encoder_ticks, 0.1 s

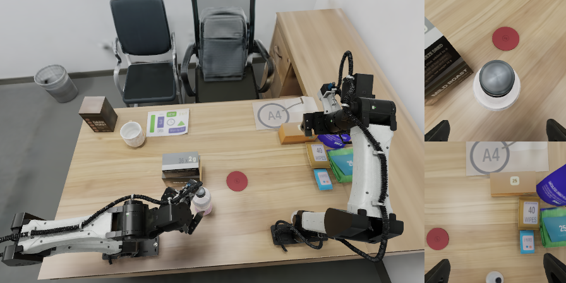R joints -13 77 98 -84 -7 -11, 274 -353 317, 47 1 -88, 0 -100 -2, 94. L joints -86 55 50 -51 -25 -32, 91 72 199, 47 -47 -75, -71 -71 0, 93. Camera -110 4 919, 51 -2 -86, -8 -100 -2
1896,2922,3166,1089,1970,1922,94,1074,2671,2621,1464,1759,1679,93

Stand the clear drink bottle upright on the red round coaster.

1896,2922,3166,1089,1970,1922,94,1126,2722,2573,1591,1797,1735,94
